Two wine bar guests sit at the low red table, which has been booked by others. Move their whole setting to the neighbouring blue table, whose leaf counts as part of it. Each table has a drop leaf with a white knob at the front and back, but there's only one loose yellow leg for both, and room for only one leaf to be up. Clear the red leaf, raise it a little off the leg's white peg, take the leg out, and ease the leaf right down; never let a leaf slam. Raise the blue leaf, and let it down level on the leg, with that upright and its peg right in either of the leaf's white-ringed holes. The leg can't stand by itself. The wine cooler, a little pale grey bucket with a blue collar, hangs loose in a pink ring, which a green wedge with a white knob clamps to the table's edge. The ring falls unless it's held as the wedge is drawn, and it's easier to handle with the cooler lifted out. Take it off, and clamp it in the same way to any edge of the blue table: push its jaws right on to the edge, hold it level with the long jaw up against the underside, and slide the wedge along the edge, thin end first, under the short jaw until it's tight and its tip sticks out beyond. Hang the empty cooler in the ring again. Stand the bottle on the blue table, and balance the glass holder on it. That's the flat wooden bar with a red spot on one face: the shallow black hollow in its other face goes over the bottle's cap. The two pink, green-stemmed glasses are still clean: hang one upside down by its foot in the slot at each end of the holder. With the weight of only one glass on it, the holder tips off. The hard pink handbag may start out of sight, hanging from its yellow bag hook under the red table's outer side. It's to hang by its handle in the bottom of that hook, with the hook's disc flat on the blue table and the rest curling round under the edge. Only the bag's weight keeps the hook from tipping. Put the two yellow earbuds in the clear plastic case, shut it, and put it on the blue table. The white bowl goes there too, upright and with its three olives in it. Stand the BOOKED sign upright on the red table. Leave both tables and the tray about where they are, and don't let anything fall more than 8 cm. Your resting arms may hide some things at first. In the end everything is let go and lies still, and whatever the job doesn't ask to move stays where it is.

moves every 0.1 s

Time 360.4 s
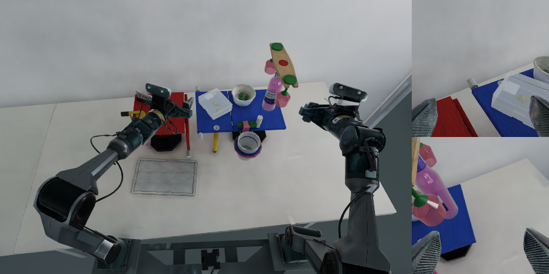C557 R584641358510558581597513478080 L474660392542530586591492459088

R537555454499514492500 L410532490479476512500
R536552455500515491500 L411532488479476511500
R534549456500515491500 L413532488480476509500
R529541462500513491500 L424531488482478507500
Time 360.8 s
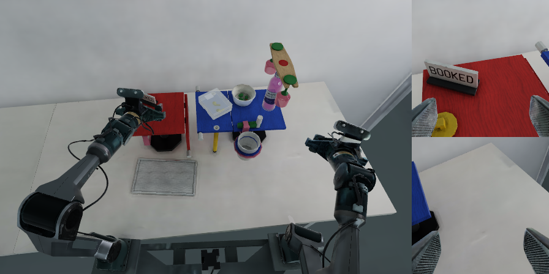C557 R595660343527559576592506462080 L446669389514552585599496486088

R526536467500512491500 L435530488484481505500
R519526476500509492500 L451524489487485504500
R515519481500507493500 L463520490490489503500
R510509489501504495500 L479513492494493502500
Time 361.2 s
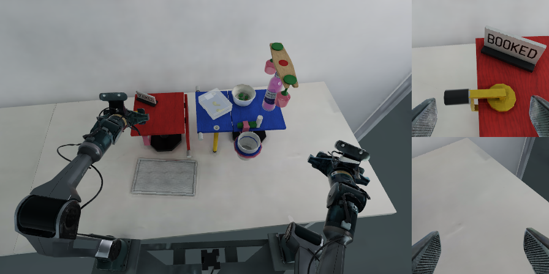C557 R601669334539557573588500453080 L430675386499562578600499503088

R506503495501502497500 L489508495496497501500
R503499499501501497500 L495506496
R502498500 L497505496
R502498500 L498504496
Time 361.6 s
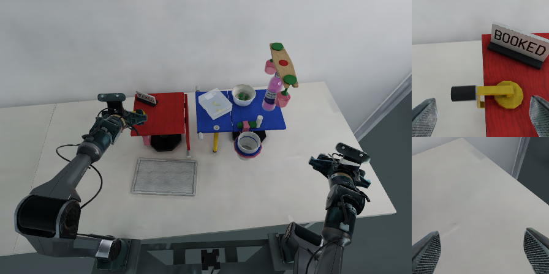C557 R602669334541556572588498452080 L429675385497563578600499504088

R502498499 L498504497
L498504497
L499503497
L500502498
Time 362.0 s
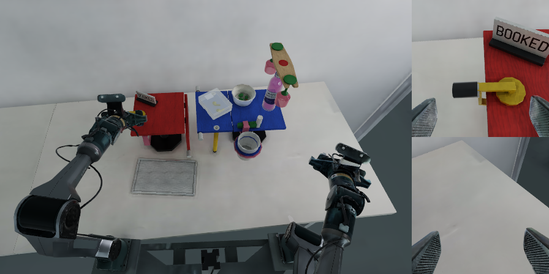C557 R602669334541555573588498452080 L428676385497564577600500504088

hold
hold
hold
L501505508
